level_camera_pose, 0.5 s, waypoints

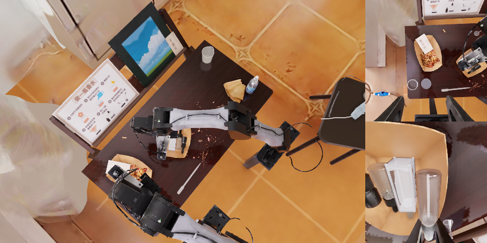R -70 1173 294, 0 98 18, -100 -2 8, 19. L -142 928 52, -33 89 31, 68 0 74, 59. Camera 1230, 0 96 27, 100 0 0
R482793324500598518400498508019 L465732263467589531568500574059

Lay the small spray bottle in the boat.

R483794324501598518400500509000 L465732263467589531568500573060
